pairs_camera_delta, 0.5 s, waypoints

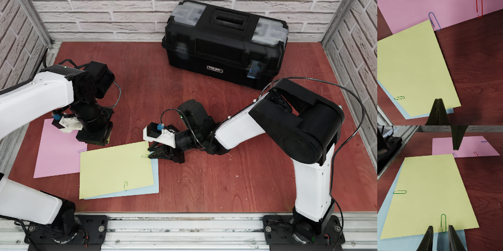R -107 80 745, -87 34 35, -10 -83 55, 22. L -238 42 711, 1 55 84, 15 -83 54, 0. Camera 707, 0 -53 -85

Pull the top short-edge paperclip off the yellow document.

R: position x=-16 y=+4 z=+12 rotation rx=+0.1 ry=+0.3 rz=+0.1 grip=+1 | L: position x=+0 y=+0 z=+0 rotation rx=+0.0 ry=+0.0 rz=+0.1
